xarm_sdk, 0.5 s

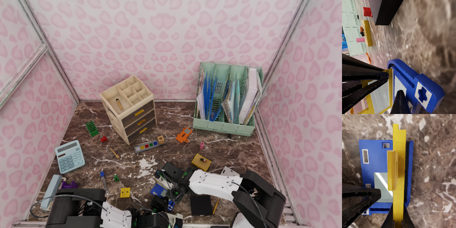R 163 -58 34, 12 21 -97, 84 -54 -1, 8. L 136 -22 20, 71 -43 -55, -48 27 -83, 0. Camera -103 -57 912, 63 2 -77, 1 -100 -1
right.set_servo_cartesian([162.6, -58.0, 34.0, -179.2, -14.0, 57.0])
right.set_gripper_position(73)
left.set_servo_cartesian([136.3, -22.1, 20.5, -123.7, -0.8, -120.9])
left.set_gripper_position(0)

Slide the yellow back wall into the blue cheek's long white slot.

right.set_servo_cartesian([165.3, -54.9, 36.3, -179.2, -14.7, 56.9])
right.set_gripper_position(165)
left.set_servo_cartesian([133.3, -1.6, -0.5, -128.2, 3.6, -121.7])
